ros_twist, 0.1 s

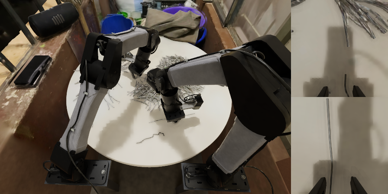R 214 -113 24, 0 -23 -97, -97 -23 5, 36. L 459 63 26, 13 27 -95, 87 -49 -2, 35. Camera -79 -12 578, 58 3 -81, 4 -100 -2

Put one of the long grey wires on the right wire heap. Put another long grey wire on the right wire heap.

right_twist: {linear: {x: -0.003, y: 0.001, z: -0.031}, angular: {x: 0.00, y: -0.01, z: 0.05}}
right_gripper: {position: 0.036}
left_twist: {linear: {x: 0.007, y: 0.000, z: -0.027}, angular: {x: 0.00, y: -0.01, z: -0.04}}
left_gripper: {position: 0.034}
